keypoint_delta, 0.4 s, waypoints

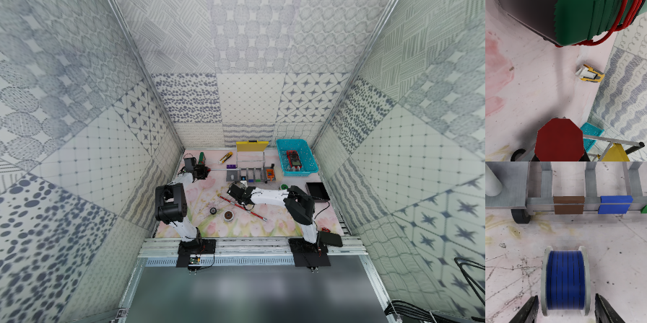R 6 830 410, -1 79 61, 100 0 1, 49. L -246 786 564, 34 67 66, -1 -70 71, 18. Camera 887, 0 77 63, 100 0 0

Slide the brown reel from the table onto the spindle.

R501469471494499501503499502 L498500500498510490498490511
